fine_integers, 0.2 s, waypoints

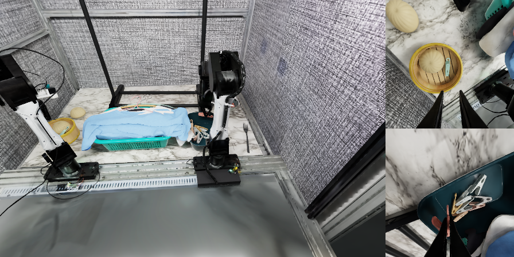R 264 -292 93, -4 1 -100, -92 38 4, 3. L 207 449 157, 12 -25 -96, -56 -82 14, 26. Camera -496 -160 669, 75 -6 -66, -8 -100 0
26359,-29162,9262,17310,-25903,-473,349,20681,44866,15695,27969,-8366,2854,2604

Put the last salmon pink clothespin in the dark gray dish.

26381,-29424,9947,17275,-25983,-321,0,20618,44798,15711,27959,-8388,2828,2624
